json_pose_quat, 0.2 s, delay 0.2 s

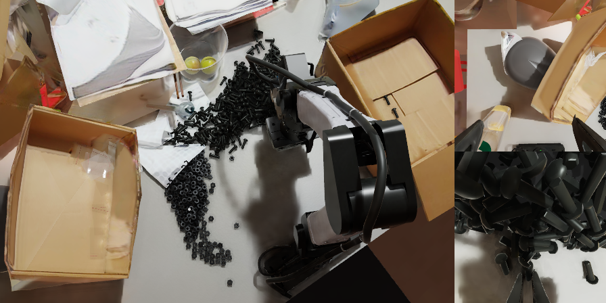R 218 -323 14, 8 -2 -100, -30 -95 -1, 8. L 269 274 304, 43 -2 -90, -1 -100 2, 92. Camera -14 -18 932, 29 -19 -94, -55 -84 0
{"right": {"position": [0.218, -0.323, 0.014], "rotation": [0.003, 0.988, -0.152, 0.041], "gripper": 0.008}, "left": {"position": [0.269, 0.274, 0.304], "rotation": [0.009, 0.975, -0.003, 0.221], "gripper": 0.092}}

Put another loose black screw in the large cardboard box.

{"right": {"position": [0.221, -0.329, 0.043], "rotation": [0.007, 0.987, -0.151, 0.060], "gripper": 0.000}}
